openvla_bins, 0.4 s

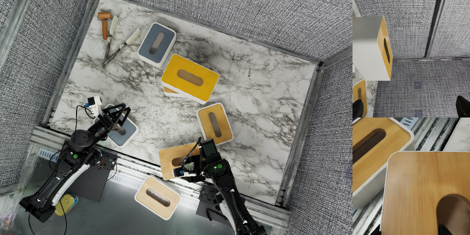R 27 222 1071, -69 25 68, -18 -97 18, 50. L -189 -32 945, 75 -65 7, 0 -11 -99, 93. Camera 1199, 0 -10 -99

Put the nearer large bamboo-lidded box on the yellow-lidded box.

122 115 108 125 129 136 86 128 128 128 128 128 128 254
